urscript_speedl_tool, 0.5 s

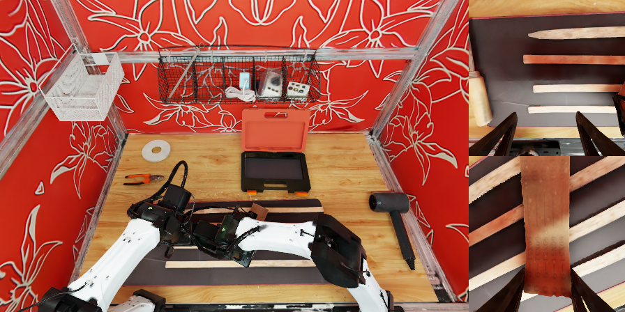R 8 836 314, 13 95 27, 87 2 -49, 58. L -178 775 330, 0 97 23, 100 0 1, 84. Camera 875, -1 76 65, 100 1 0

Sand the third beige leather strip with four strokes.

speedl(in_tool([-0.001, 0.000, 0.002, 0.00, 0.00, -0.01]), a=5) # right
rq_move(63) # right
speedl(in_tool([0.000, 0.000, 0.000, 0.00, 0.00, 0.00]), a=5) # left
rq_move(32) # left
